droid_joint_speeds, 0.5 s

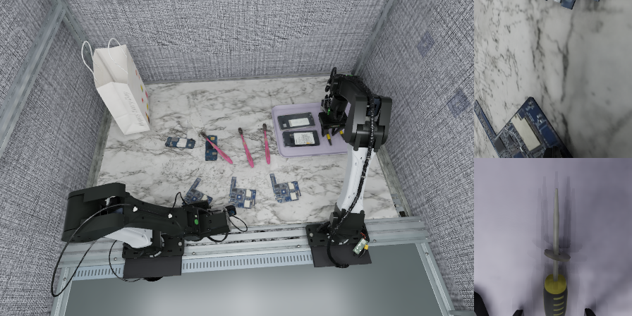R joints -9 133 105 -69 1 -11, 406 -372 17, -15 0 -99, 3 -100 0, 37. L joints -84 78 21 -24 -39 2, 124 137 16, 63 -5 -77, -77 -13 -62, 0. Camera -169 23 902, 48 -1 -88, -6 -100 -2

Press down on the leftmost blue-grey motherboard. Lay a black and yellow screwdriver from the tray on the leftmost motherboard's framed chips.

[0.00, -0.02, 0.03, -0.04, 0.01, 0.00, 1.00, 0.00, 0.00, 0.00, 0.00, 0.00, 0.00, 1.00]
